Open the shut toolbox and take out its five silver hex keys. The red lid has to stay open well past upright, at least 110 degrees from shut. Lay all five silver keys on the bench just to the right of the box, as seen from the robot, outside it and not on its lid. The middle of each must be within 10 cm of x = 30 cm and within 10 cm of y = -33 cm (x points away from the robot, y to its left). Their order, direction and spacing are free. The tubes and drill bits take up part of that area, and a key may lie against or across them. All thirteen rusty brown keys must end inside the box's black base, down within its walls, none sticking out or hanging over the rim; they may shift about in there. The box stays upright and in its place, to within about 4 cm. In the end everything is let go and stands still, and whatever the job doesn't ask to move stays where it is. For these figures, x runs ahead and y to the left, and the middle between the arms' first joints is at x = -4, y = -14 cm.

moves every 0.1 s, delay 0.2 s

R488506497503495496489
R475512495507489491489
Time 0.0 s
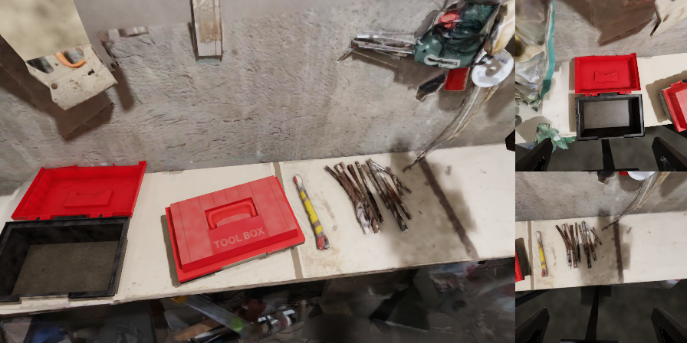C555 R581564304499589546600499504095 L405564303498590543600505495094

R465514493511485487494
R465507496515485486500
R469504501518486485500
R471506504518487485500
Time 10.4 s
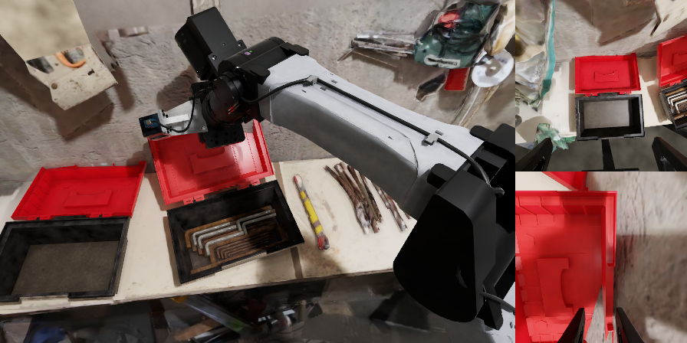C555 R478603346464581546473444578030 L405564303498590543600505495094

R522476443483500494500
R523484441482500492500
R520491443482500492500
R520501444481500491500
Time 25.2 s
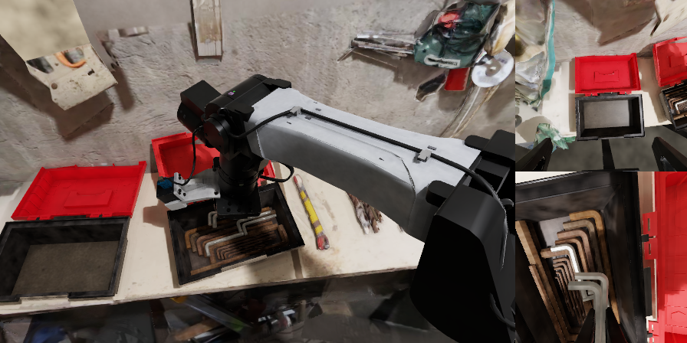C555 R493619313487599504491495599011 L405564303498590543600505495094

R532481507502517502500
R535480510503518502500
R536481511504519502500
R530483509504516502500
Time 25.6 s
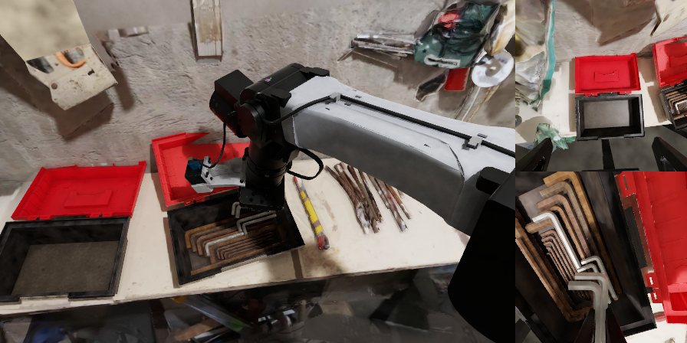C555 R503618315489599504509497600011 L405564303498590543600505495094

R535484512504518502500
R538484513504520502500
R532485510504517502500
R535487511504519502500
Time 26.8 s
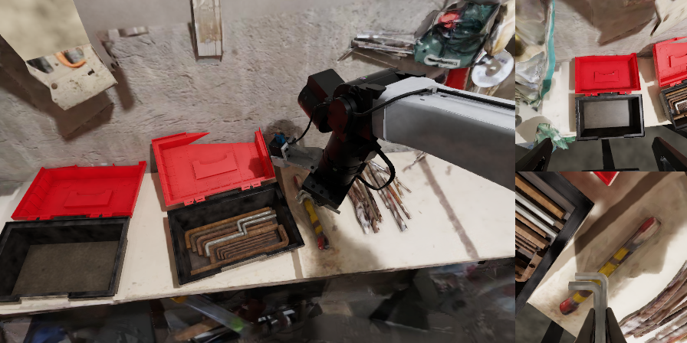C555 R531624319495600504559500581011 L405564303498590543600505495094

R523511510504516500500
R520513511504514500500
R520518509502514500500
R516514507501511499500
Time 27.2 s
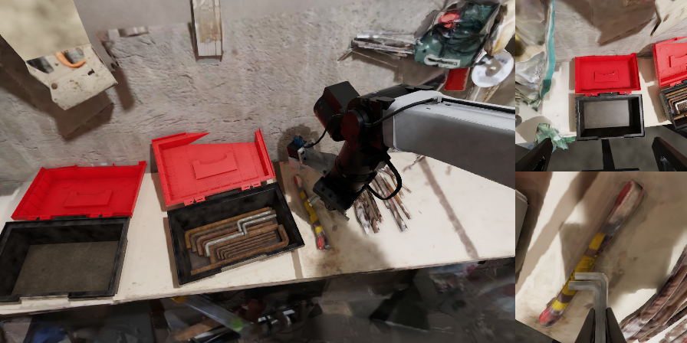C555 R536629320496600504569500572011 L405564303498590543600505495094

R513516507501509499500
R511516505501507499500
R511517503501506499500
R510511504501505499500
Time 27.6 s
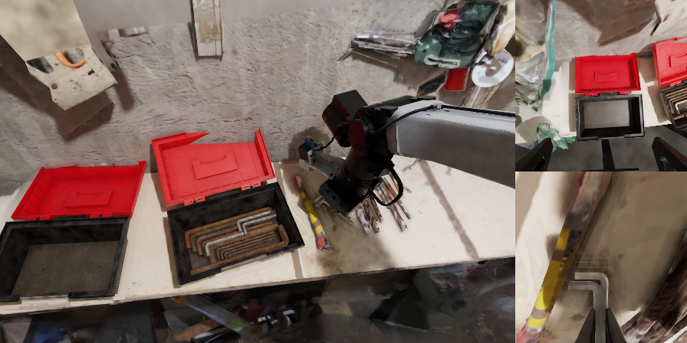C555 R539634321497600504576500565011 L405564303498590543600505495094

R508508504502503499500
R507510503
R507510503
R507510503
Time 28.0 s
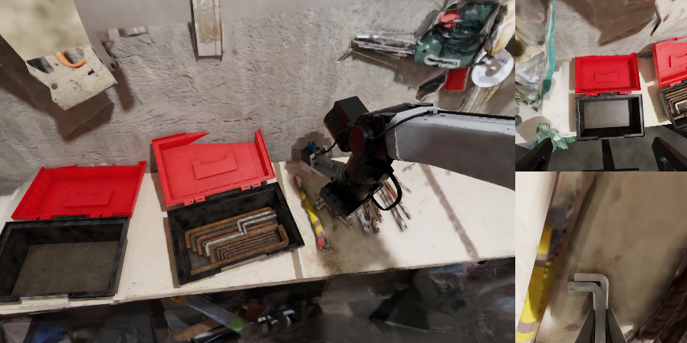C555 R540636321497600504577500564011 L405564303498590543600505495094

R504504504502501500512
R500499505503500501512
R501499506504500501508
R502499505503500500500
R504499504
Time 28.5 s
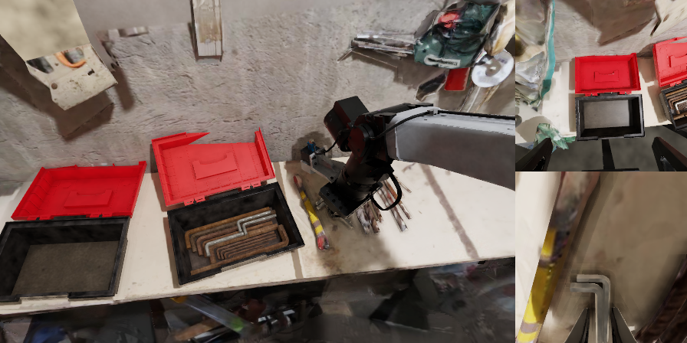C555 R539636321495600505577501564022 L405564303498590543600505495094

R504499504
R504499504
R504499503
R504499502
R504500501
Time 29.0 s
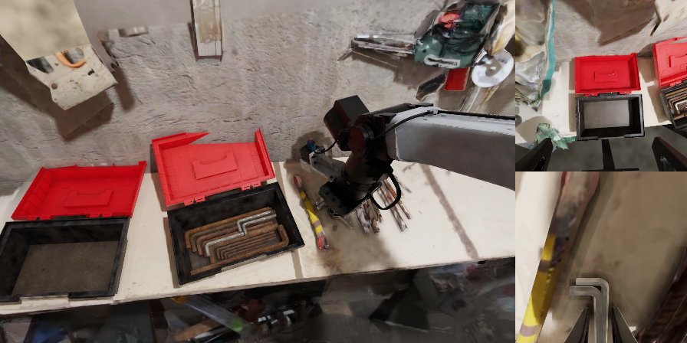C555 R539636322495600506577500564022 L405564303498590543600505495094

R504499501
R504500500
R504499500
R504499500
R504499500
R504499500
R504499500
R504499500
R504499500
R504500500
R504500500
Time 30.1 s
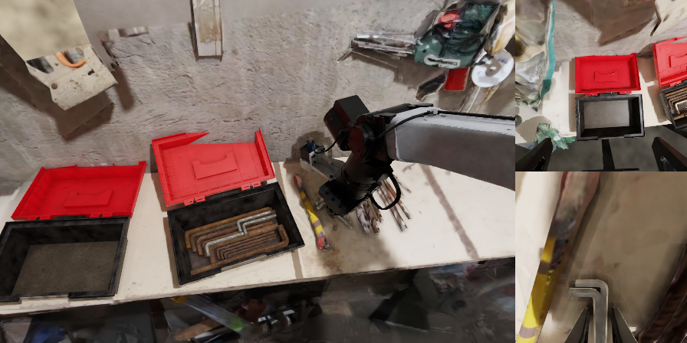C555 R539636322495600506577500564022 L405564303498590543600505495094

R503500500
R503500500
R503499500
R496479500502495500500
R488459500504489500500
R480451498505483499500
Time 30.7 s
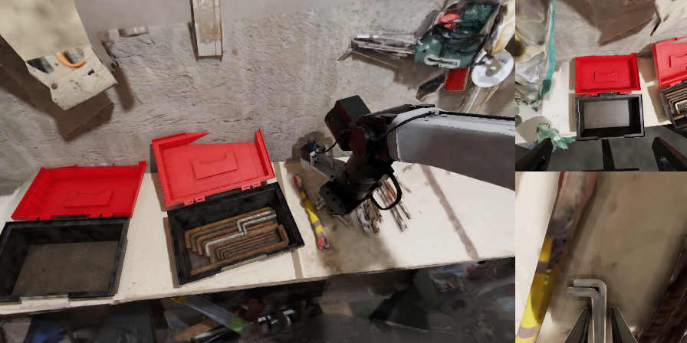C555 R540636322495600506577500564022 L405564303498590543600505495094

R473446499505478500500
R469458495502475499500
R470470491498473497500
R472477488496473496500
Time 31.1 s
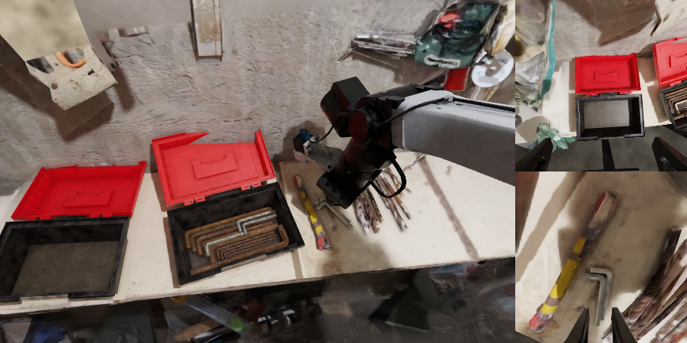C555 R535624323495599510565495576022 L405564303498590543600505495094

R472481488495472495500
R471486487495472495500
R470487487495472495500
R467490487496472495500
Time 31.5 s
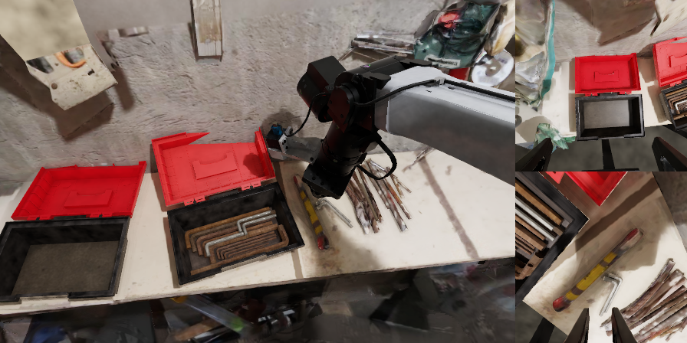C555 R527617321496600508544494590022 L405564303498590543600505495094

R464492487497472496500
R463497487497472496500
R462499487497472496500
R464503489498472496500
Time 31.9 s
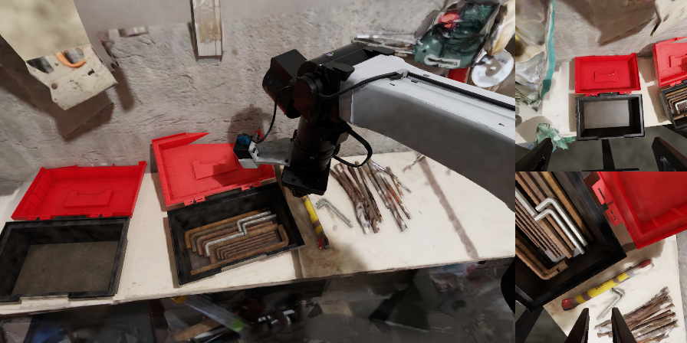C555 R516614319497600507518494598022 L405564303498590543600505495094

R467506490498472496500
R474514491498474497500
R481519495498477497500
R485521497499481498500
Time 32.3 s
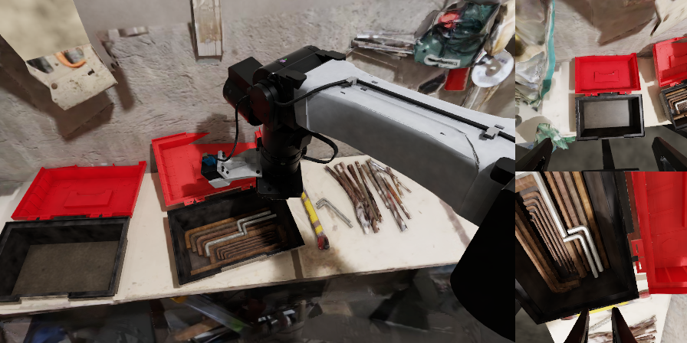C555 R507616318499600506492494599022 L405564303498590543600505495094

R488515498499487499500
R488514498500490500500
R489514496499492500500
R489516495498493499500
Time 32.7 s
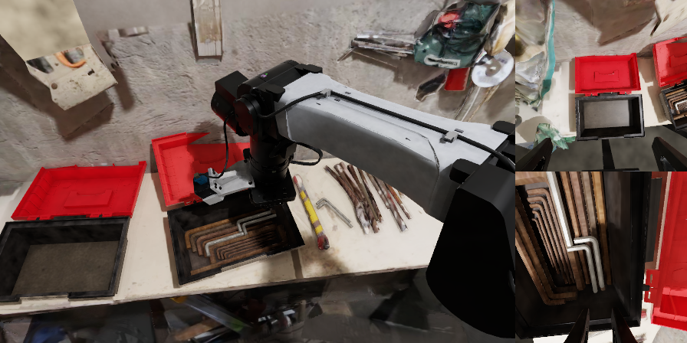C555 R505620318500600505478495597022 L405564303498590543600505495094

R489516495498494499500
R490516495498494499500
R491512495498495500500
R490512495498497500500
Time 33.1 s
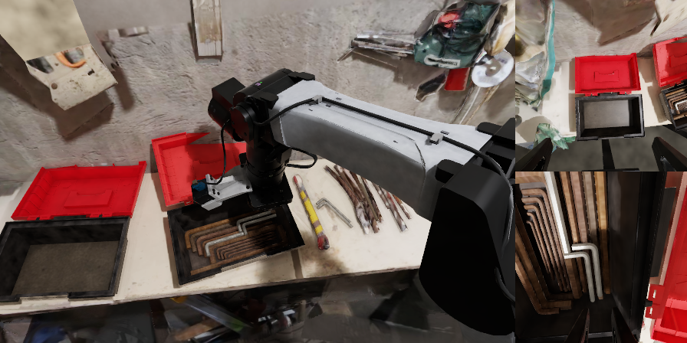C555 R504624318500600505474495597022 L405564303498590543600505495094

R489512496
R489511495
R491509494
R491505495
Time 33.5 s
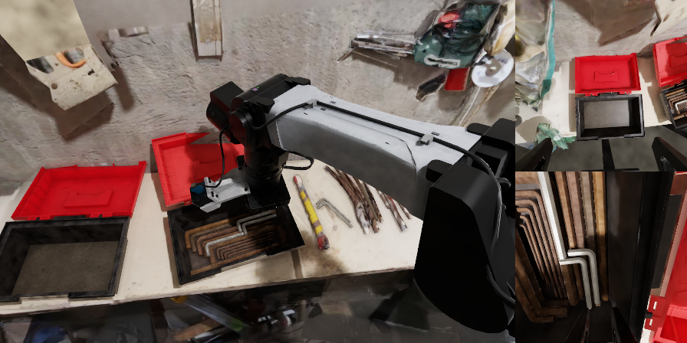C555 R503626319500600505473495596022 L405564303498590543600505495094

R492502495
R492502495
R492503495
R492503495
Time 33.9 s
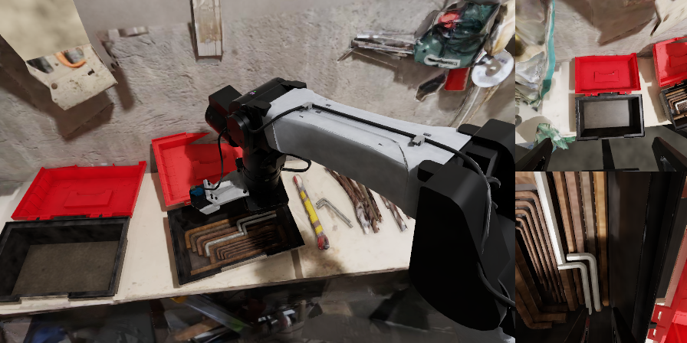C555 R503627318500600505473495596022 L405564303498590543600505495094

R492502495
R492502495
R492503495
R492503495
R492502495
R492502495
R492502495
R492503495
R492502495
R492502496
R494501498
R494501498
R494501498
R494501498
R494501498
R494501498
R495501498
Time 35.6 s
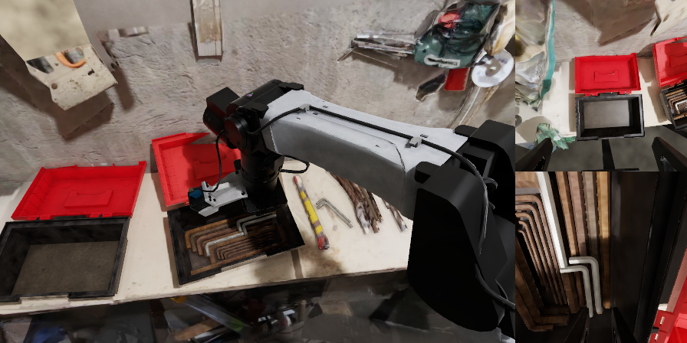C555 R502627318500600505472495596022 L405564303498590543600505495094

R496500498
R498499498
R498499498
R499499498
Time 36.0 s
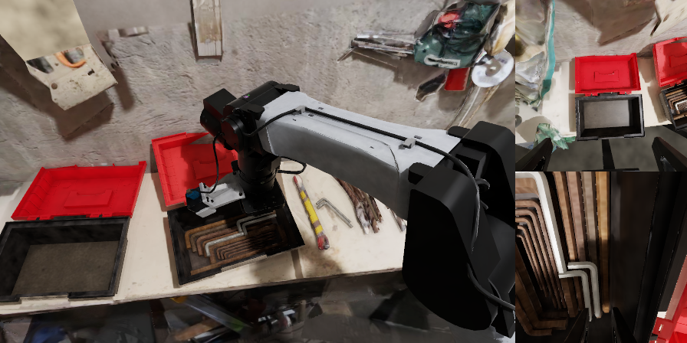C555 R501627318500600505472495596022 L405564303498590543600505495094

R497499496
R494500494499499501500
R493501492499498500500
R492501491
R492502491499498500500
R495502494
R498505496498499500500
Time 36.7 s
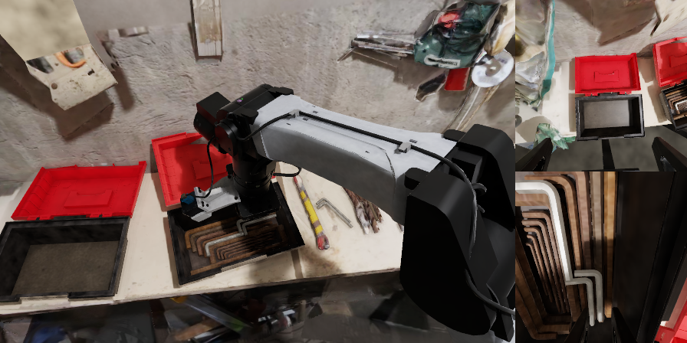C555 R499627316500600505469495595022 L405564303498590543600505495094

R500508497498500499500
R501508498
R501508498497500499500
R501509497
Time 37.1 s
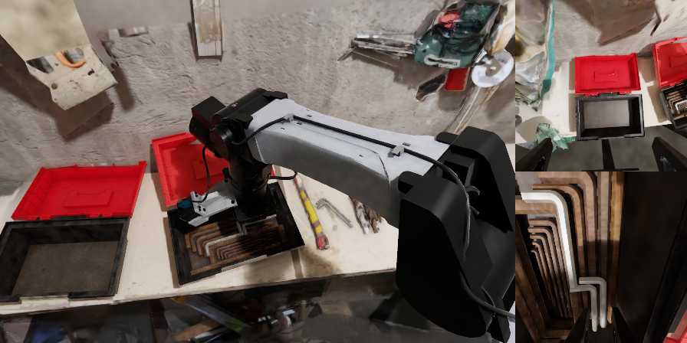C555 R498629315501600504468496595022 L405564303498590543600505495094

R501508497
R501508497498501499500
R502509497497501499500
R502510496497500498500
